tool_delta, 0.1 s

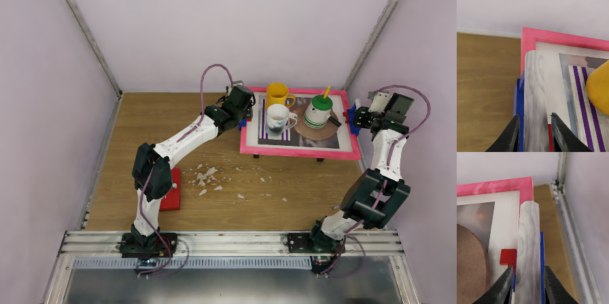R 487 709 587, 4 60 80, 99 10 -12, 16. L 52 715 628, 24 57 78, 96 -28 -10, 17. Camera 950, 0 86 51, 100 0 0

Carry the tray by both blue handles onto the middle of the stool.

R487497515506502500484 L489492503505504498483
